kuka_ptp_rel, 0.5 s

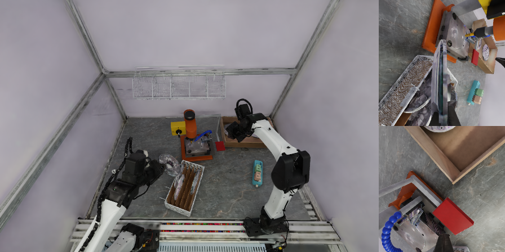R joints 8 104 96 -59 -10 64, 425 -216 172, 36 23 -90, -73 -53 -43, 0. L joints -22 51 51 -40 15 -57, 246 157 225, 58 -51 -63, 20 -66 72, 6. Camera -93 58 882, 66 -5 -75, -10 -99 -2

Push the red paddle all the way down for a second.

R: PTP_REL {A1 6.63, A2 14.90, A3 13.57, A4 -12.13, A5 3.84, A6 2.56}
L: PTP_REL {A1 20.26, A2 9.37, A3 -14.14, A4 29.58, A5 27.41, A6 -10.52}
L: GRIP(0.0)
